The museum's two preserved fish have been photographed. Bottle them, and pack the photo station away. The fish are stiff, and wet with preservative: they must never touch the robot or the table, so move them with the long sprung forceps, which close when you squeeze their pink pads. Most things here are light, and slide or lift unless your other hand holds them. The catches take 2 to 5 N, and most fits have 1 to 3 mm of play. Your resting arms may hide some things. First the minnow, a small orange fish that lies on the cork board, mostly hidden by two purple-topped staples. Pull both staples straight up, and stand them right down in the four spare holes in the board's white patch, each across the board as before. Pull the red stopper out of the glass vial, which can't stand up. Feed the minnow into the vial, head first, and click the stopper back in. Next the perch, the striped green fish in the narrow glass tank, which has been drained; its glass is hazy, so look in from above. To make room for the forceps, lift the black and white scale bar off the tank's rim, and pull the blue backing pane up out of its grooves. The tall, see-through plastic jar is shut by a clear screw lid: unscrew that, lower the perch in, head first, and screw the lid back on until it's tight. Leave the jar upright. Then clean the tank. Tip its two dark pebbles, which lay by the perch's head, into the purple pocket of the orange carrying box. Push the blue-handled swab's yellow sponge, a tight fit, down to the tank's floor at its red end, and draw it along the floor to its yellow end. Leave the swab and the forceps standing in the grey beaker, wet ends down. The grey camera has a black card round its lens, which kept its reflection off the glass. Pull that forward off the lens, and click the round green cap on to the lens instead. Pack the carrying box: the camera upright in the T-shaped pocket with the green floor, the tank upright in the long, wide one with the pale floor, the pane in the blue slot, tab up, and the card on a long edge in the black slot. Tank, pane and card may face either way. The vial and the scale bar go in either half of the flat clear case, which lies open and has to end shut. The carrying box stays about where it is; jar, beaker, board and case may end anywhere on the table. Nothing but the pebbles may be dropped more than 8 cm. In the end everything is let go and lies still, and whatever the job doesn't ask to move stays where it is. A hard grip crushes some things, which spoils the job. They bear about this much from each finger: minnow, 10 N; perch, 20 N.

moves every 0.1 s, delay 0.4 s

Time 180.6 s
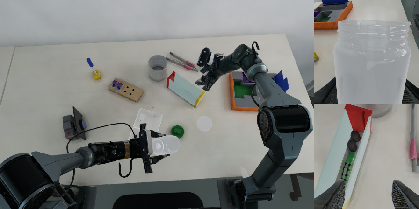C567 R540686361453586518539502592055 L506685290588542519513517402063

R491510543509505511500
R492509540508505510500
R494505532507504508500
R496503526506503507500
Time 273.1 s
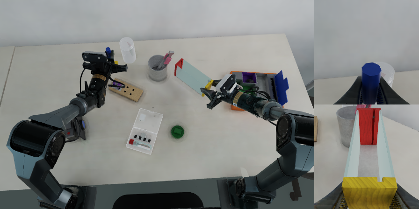C567 R546689351432543559565499576044 L453667376513520597599499487016

R491519494500494502490 L544496484498515500490
R494514496500496501490 L533498488498511501490
R497510499 L533498487498511501490
R499507501 L536498486497511501490
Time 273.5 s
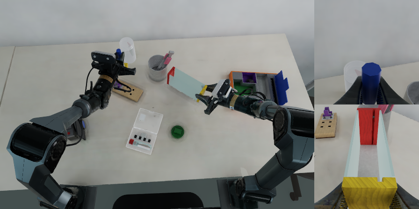C567 R541693347424542550555501583044 L463666373524521595597499475016

R500508502 L543497484497513501490
R500506502 L532499487497510502490
R501506502 L532500487497510502490
R502506502 L535500486497511502490
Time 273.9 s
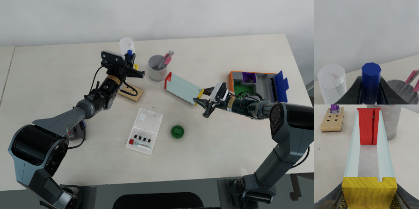C567 R539698345422542546551501586044 L474664370536521591593499464016

R502507502499502501490 L542499484497513502490
R502505502 L531501488498510502490
R503509501498502499490 L531504489498509502490
R505513499496502498490 L535506489497509503490
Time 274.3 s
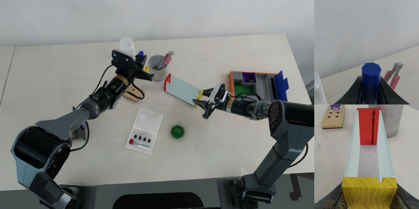C567 R539701345421542545550501587044 L486661367546522586588499453016

R506517498495503497490 L542506487497511503490
R506517498495503497490 L532508489497508503490
R505516498495503497490 L531509490497508503490
R506516498495503497490 L531510492497507503490
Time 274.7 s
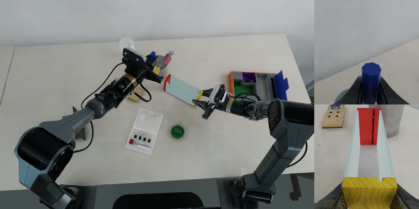C567 R539701345421542545550501587044 L497658364555522580582499443016

R506516498495503497490 L533510493498507503490
R505516498495503497490 L531510492498507503490
R505516498495503497490 L525513494498506503490
R505515498495503497490 L519515496498504502490
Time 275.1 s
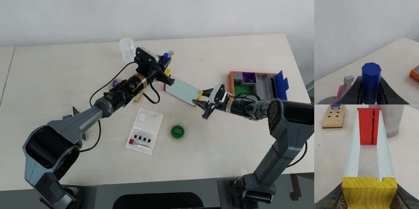C567 R539701345421542545550501587044 L508657362563522575576500436016

R505514497496502497490 L515517497498503502490
R505515497495502497490 L512516497498503502490
R505515497495502497490 L510513497498503502490
R505514497495502497490 L507512498
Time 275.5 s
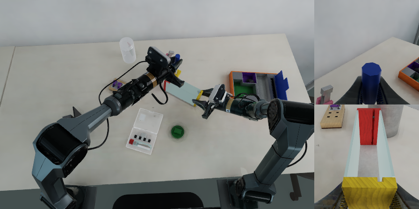C567 R539701345421541546550501586044 L517657360568522570571501430016

R505515497496502497490 L505513498
R505515497496502497490 L504515498
R505515497495502497490 L504514498
R505515496495502497490 L503512498
